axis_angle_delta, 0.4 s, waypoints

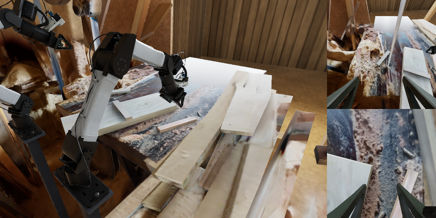R 520 -206 69, 41 -3 -91, -5 -100 0, 67. L 272 268 317, 85 -2 -53, -2 -100 1, 92. Camera -148 -677 485, 68 56 -48, 63 -77 0

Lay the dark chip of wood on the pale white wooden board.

right position: 4.3 -5.4 0.4; rotation: -0.12 -0.22 -0.97 22.1; gripper: 6.8
left position: 0.0 0.0 0.0
